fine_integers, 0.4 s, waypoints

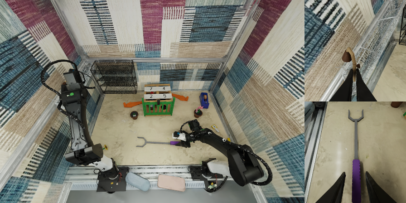R 186 -132 54, 4 69 -72, 100 -7 -2, 46. L 345 513 438, 48 78 -40, 51 -62 -60, 6. Camera -124 30 897, 64 1 -77, -1 -100 -2
18616,-13156,5432,-18483,-17020,-7225,4554,34489,51281,43840,-20807,-3194,-8953,600

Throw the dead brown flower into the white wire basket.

18588,-13144,5439,-18471,-17010,-7222,4606,34369,53525,44166,-20232,-3489,-8355,0
